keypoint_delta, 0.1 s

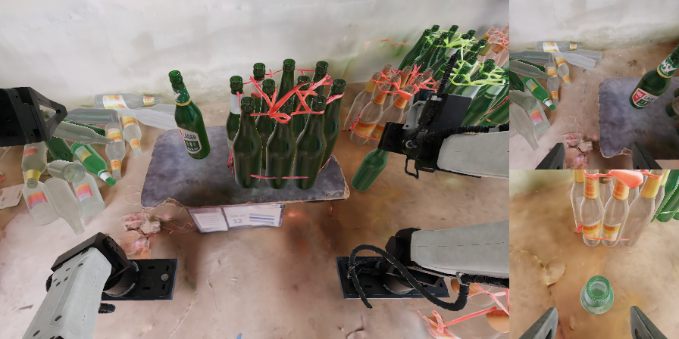R 367 462 414, 22 63 75, 96 0 -28, 61. L -334 229 266, -4 58 81, 100 0 5, 56. Camera 543, -2 83 56, 100 3 0

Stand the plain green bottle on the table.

R503513508496500501504501498 L500500500500500500500500501
